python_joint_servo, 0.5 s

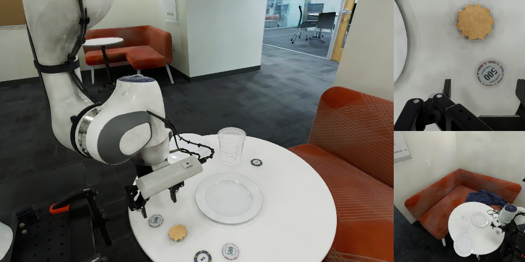R joints -3 28 -4 -154 -39 181 -65, 361 6 41, -2 -3 -100, -99 -11 2, 82. Camera 279 -407 509, 38 77 -51, 88 -46 -5
arm.servo_j([-0.052, 0.485, -0.067, -2.682, -0.679, 3.154, -1.139])
arm.gripper.move(0.082)

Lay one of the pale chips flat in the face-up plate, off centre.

arm.servo_j([0.059, 0.612, -0.182, -2.689, -0.623, 3.330, -1.070])
arm.gripper.move(0.081)
